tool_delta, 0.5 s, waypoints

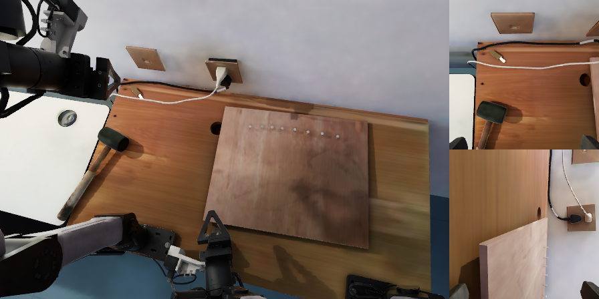R -98 653 39, -16 34 93, 5 -94 35, 92. L -296 405 295, 9 87 48, 98 1 -21, 92. Camera 712, -10 94 33, 99 11 0

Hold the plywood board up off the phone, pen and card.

R491481510501498499500
